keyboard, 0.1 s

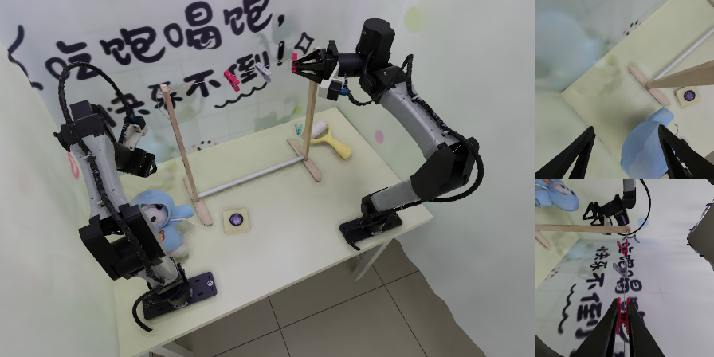R 71 429 644, -100 1 -5, -1 -100 0, 15. L -349 638 502, 9 90 42, 97 2 -25, 79. Camera 878, 0 81 58, 100 0 0

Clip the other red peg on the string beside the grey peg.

R> x6
